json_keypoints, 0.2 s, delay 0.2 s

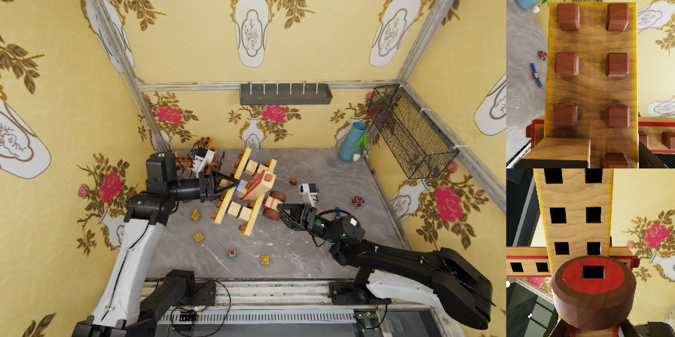R 166 -10 338, 26 89 37, 37 26 -89, 30. L 201 125 406, 23 -96 -18, -36 -26 90, 63. Camera -141 58 882, 65 1 -76, 0 -100 -2
{"right": {"points": [134.9, -117.7, 293.5, 156.4, -16.9, 360.0, 175.2, -3.9, 315.0]}, "left": {"points": [174.1, 239.5, 427.8, 186.2, 114.0, 443.2, 216.4, 135.3, 368.7]}}

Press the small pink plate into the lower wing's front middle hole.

{"right": {"points": [136.7, -115.5, 297.1, 163.5, -9.7, 348.1, 170.7, -4.8, 330.1]}, "left": {"points": [173.7, 239.7, 428.1, 193.0, 119.4, 425.2, 208.3, 130.1, 387.7]}}
